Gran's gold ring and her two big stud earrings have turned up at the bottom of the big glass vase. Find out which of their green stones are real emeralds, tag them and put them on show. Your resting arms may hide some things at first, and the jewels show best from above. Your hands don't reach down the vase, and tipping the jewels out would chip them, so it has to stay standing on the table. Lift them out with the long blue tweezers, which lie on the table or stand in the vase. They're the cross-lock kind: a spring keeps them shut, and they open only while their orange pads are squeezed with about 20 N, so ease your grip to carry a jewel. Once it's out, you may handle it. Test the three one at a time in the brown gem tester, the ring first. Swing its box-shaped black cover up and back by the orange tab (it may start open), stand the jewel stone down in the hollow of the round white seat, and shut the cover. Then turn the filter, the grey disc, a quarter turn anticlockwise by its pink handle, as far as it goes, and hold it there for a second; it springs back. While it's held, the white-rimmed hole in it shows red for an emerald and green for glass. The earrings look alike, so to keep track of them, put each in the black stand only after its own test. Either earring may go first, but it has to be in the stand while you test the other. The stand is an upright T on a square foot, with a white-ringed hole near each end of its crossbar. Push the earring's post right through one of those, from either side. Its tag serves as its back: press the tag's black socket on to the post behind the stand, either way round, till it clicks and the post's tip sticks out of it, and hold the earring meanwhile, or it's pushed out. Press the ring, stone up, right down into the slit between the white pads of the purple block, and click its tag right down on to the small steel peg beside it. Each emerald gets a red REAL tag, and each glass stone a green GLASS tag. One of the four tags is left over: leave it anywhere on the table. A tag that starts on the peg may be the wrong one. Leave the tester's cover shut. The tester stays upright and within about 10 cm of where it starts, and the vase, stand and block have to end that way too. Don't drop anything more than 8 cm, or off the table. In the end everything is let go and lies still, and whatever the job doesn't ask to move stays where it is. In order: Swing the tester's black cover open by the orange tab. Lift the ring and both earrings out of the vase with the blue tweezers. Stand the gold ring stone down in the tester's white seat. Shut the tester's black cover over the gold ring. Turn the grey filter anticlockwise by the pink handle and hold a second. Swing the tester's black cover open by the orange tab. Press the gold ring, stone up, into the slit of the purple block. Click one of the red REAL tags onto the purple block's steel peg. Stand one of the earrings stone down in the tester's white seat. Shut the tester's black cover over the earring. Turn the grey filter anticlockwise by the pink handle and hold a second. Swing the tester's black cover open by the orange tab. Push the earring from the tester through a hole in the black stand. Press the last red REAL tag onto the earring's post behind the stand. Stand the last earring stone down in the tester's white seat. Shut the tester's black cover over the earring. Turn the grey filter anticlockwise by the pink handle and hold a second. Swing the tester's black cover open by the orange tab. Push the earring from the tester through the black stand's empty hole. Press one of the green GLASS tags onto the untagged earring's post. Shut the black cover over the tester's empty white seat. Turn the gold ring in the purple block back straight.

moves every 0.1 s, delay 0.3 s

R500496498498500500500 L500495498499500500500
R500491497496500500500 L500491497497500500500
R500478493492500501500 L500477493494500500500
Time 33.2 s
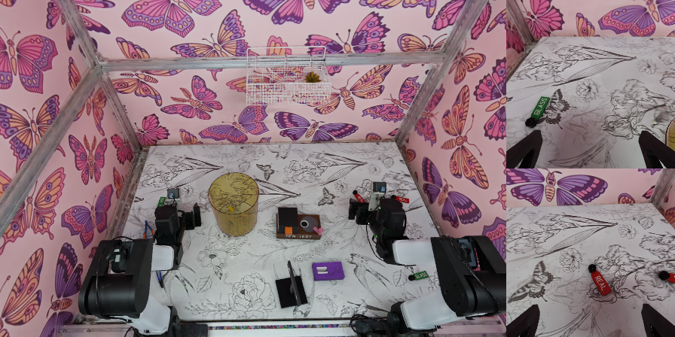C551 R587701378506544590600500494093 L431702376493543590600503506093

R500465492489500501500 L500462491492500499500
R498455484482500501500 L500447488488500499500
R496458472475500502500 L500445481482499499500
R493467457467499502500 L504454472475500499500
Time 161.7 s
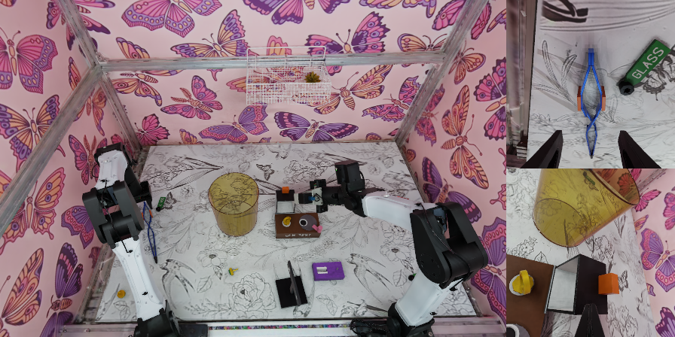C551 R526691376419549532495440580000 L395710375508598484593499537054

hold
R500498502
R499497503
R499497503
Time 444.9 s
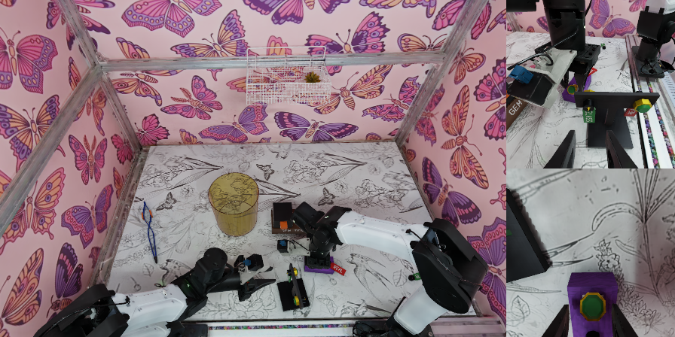C551 R537713330493600501512499599038 L506694313593532518519500402029

hold
hold
hold
hold
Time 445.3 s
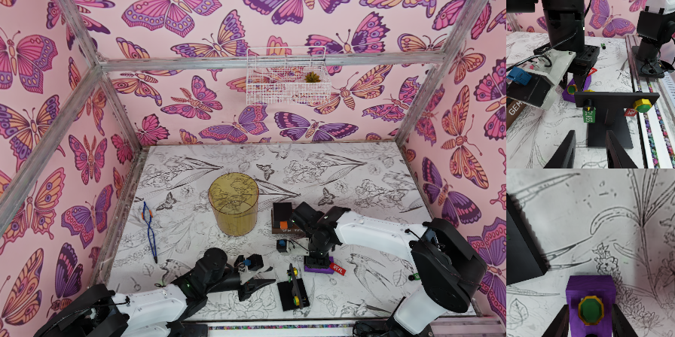C551 R536714330493600502511499599038 L506694313593532518519500402029

R500500499499500501494
R500500499499500501494
R500500499499500501488
R500500500500500500488
R501500500500499500488
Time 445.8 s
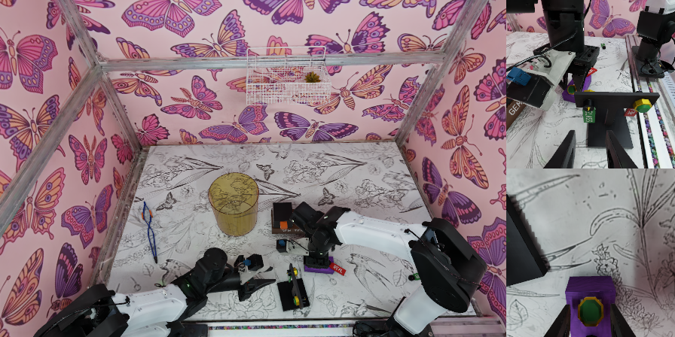C551 R536714330492600502511499599034 L506694313593532518519500402029

R501500500500500500488
R501500500500500500488
R501500499500500500489
R501500499500499500494
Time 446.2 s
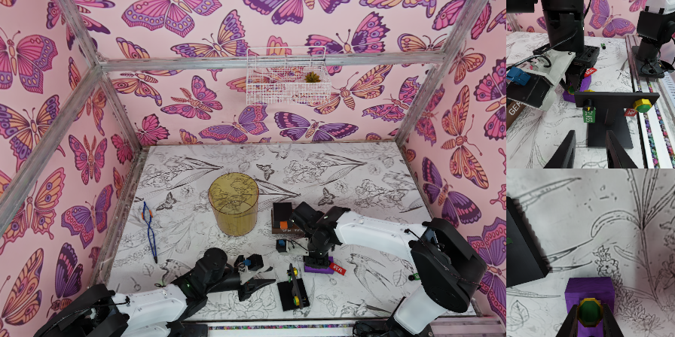C551 R535714330492600502511499599021 L506694313593532518519500402029

R501500499500499500494
R501500499500499500494
R500500499500499500504
hold
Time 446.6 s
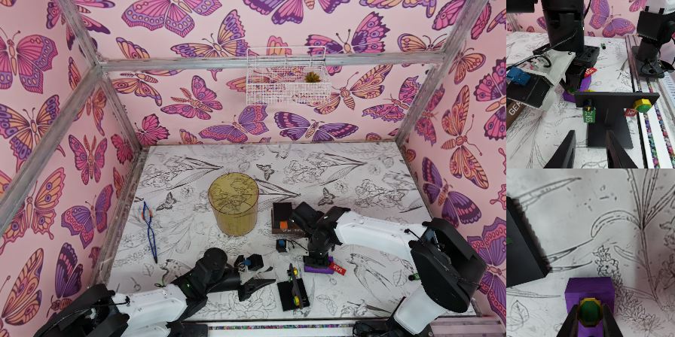C551 R535714330492600502511499599021 L506694313593532518519500402029

hold
R501499500500500506500
R501499500501500513500
R501499499501500518500
R499498501501499520500
R499499501501499520500
R498499501501499520500
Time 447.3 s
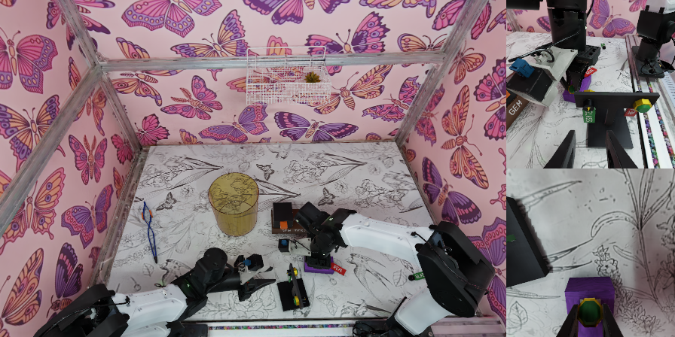C551 R536714330481598504512498599021 L506694313593532518519500402029

R498499500501498521500
R498500500501498521500
R498500499501498521500
R498500499501498520500
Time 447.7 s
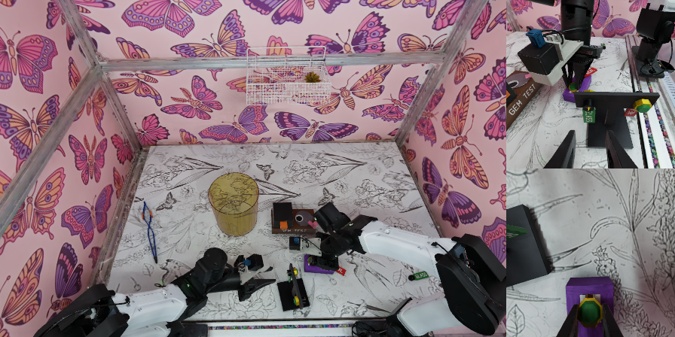C551 R537713330461592505512500599021 L506694313593532518519500402029

R499501499501498520500
R499501499501498520500
R499501499502498521500
R499502499502498520500
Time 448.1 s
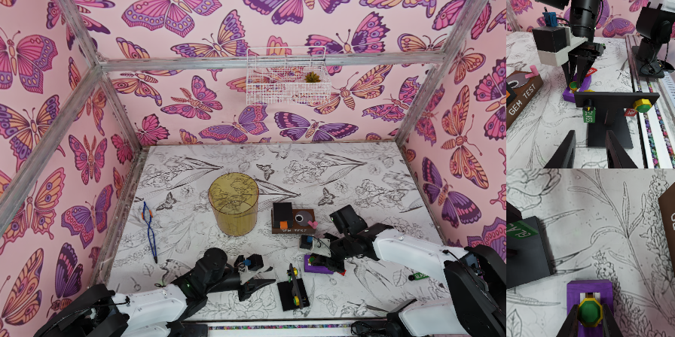C551 R538713330442581506512501599021 L506694313593532518519500402029

R498503499502498514500
R497504499501498508500
R497504501
R499505500
